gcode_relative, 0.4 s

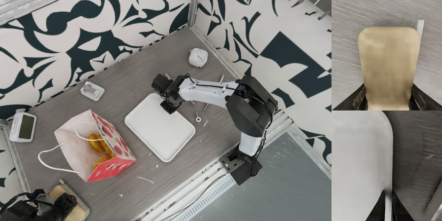R 359 -167 19, 11 5 -99, 23 -97 -2, 13. L 239 422 27, 18 6 -98, 30 -95 0, 62. Camera 149 -10 747, 27 -17 -95, -55 -83 -1

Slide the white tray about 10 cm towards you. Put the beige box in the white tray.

T1 G91 G1 X-38.6 Y-14.5 Z0.9 A-0.1 B0.0 C-5.6 S6.0
T2 G91 G1 X0.0 Y0.0 Z0.0 A-0.1 B0.1 C0.0 S58.3
